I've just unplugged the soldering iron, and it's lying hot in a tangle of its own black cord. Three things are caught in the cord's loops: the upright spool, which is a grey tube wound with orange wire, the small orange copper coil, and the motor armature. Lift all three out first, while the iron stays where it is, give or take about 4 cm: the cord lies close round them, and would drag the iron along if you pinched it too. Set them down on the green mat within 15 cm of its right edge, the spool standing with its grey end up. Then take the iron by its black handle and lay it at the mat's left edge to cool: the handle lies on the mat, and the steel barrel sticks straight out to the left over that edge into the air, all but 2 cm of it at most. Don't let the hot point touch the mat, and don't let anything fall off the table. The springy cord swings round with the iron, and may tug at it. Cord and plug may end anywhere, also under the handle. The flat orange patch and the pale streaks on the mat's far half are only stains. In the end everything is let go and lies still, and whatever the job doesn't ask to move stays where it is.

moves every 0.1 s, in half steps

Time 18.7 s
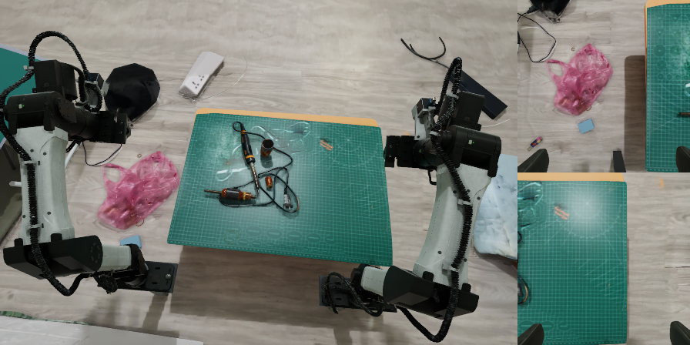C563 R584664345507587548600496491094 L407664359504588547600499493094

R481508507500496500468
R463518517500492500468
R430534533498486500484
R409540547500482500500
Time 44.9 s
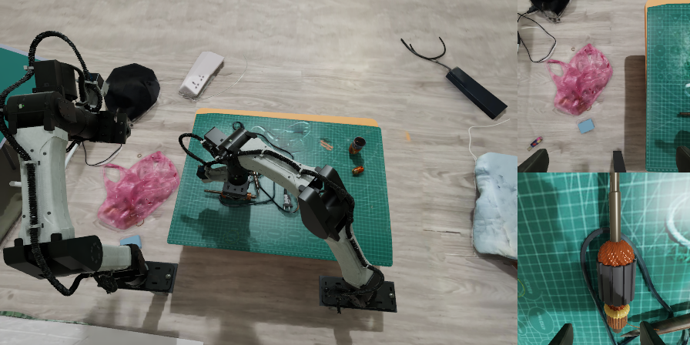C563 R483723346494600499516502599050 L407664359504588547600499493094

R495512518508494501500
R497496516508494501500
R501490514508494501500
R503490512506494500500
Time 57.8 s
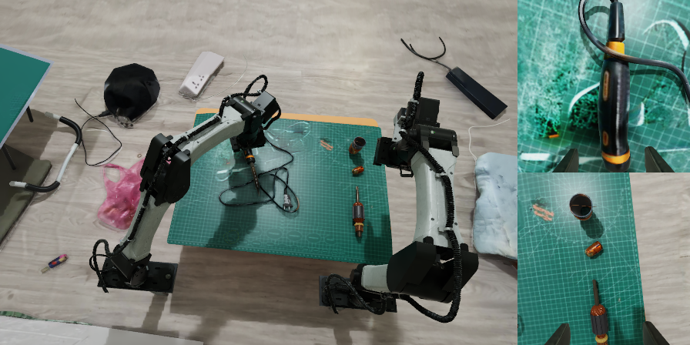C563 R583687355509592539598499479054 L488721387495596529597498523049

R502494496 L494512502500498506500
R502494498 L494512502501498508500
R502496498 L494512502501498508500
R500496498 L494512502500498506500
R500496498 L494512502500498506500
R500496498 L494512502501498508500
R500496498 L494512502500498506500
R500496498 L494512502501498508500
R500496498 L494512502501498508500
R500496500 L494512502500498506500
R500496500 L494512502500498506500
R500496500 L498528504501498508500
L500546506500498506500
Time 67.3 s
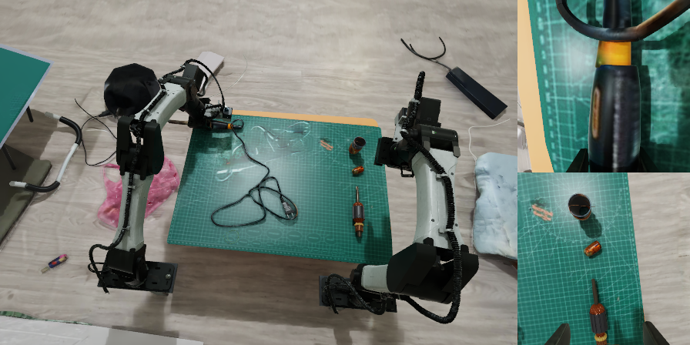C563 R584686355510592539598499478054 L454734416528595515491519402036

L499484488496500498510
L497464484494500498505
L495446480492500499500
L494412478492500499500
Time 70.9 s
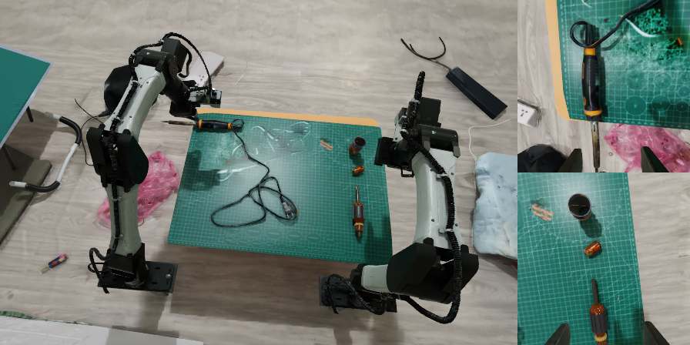C563 R584686355510592539598499478054 L450699402529595515492518402043

L504492504
L504492504
L504492504
L504492504
L504496502
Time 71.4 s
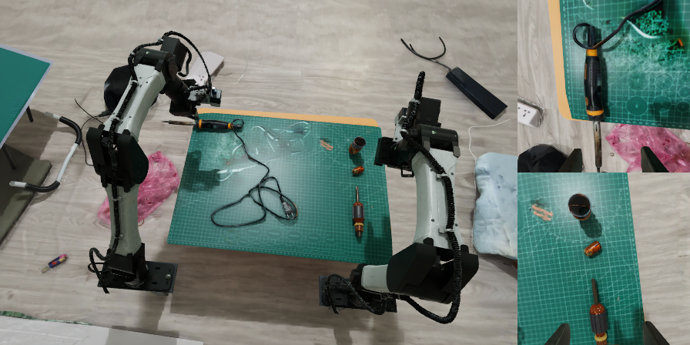C563 R584686355510592539598499478054 L450698402529594516492519402043

L502500502
hold
hold
hold
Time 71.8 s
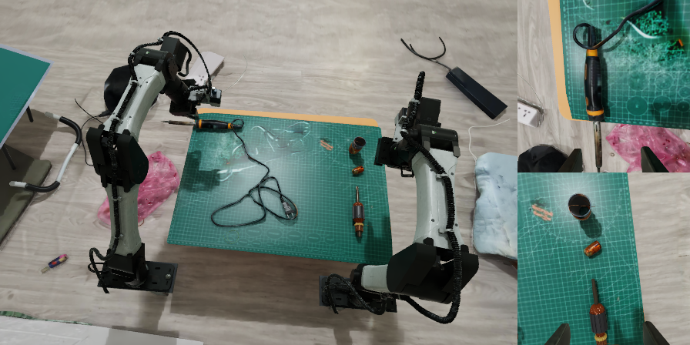C563 R584686355510592539598499478054 L450698402530594516492519402043

hold
hold
hold
hold
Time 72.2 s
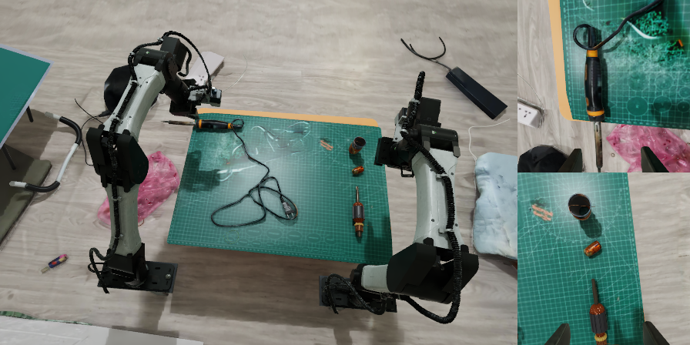C563 R584686355510592539598499478054 L450698402530594516491519402043

hold
hold
hold
hold
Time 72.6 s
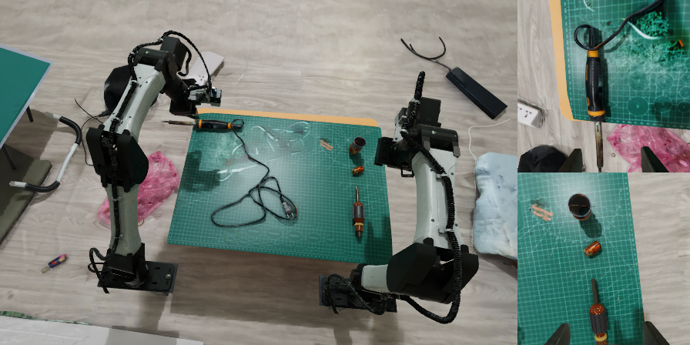C563 R584686355510592539598499478054 L450698402530594516491519402043

done
